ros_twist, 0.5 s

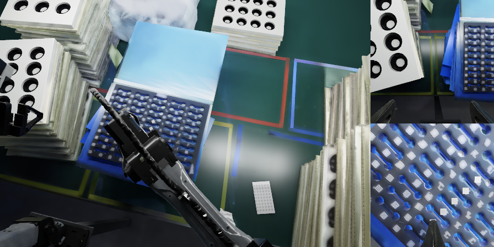R 291 89 309, 29 28 -91, 71 -70 1, 0. L 275 354 455, 47 -2 -88, -1 -100 2, 93. Camera 152 -64 943, 35 8 -93, 22 -97 0

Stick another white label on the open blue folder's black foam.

right_twist: {linear: {x: -0.003, y: -0.003, z: -0.014}, angular: {x: -0.04, y: 0.03, z: -0.01}}
right_gripper: {position: 0.000}
left_twist: {linear: {x: 0.000, y: 0.000, z: 0.000}, angular: {x: 0.00, y: 0.00, z: 0.00}}
left_gripper: {position: 0.093}
